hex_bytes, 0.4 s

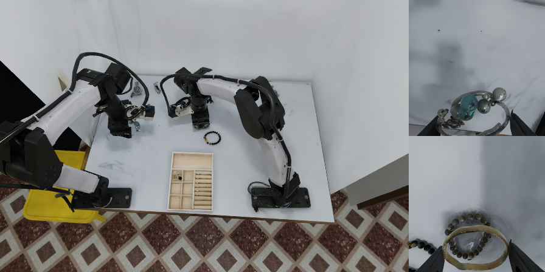R -20 836 509, -2 100 5, -18 -6 98, 63. L -263 740 417, 10 99 0, 12 -1 -99, 68. Camera 872, 0 89 46, 100 0 0

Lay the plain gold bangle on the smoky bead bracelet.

8007FD85080D7F88005FF800800800800800800517
